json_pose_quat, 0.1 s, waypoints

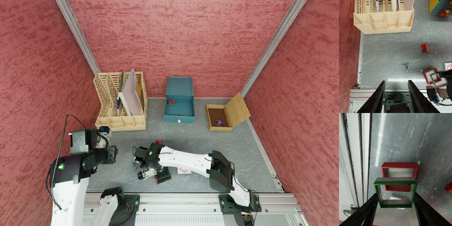R 130 89 68, -4 -10 -99, 94 33 -7, 69. L 177 321 235, 51 0 -86, 1 -100 0, 48. Camera -47 59 799, 63 -1 -78, 0 -100 1
{"right": {"position": [0.130, 0.089, 0.068], "rotation": [0.014, 0.575, 0.816, -0.054], "gripper": 0.069}, "left": {"position": [0.177, 0.321, 0.235], "rotation": [0.000, -0.965, -0.003, -0.263], "gripper": 0.048}}

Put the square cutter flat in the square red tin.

{"right": {"position": [0.133, 0.096, 0.062], "rotation": [0.013, 0.573, 0.818, -0.049], "gripper": 0.027}, "left": {"rotation": [-0.003, -0.966, 0.003, -0.260]}}
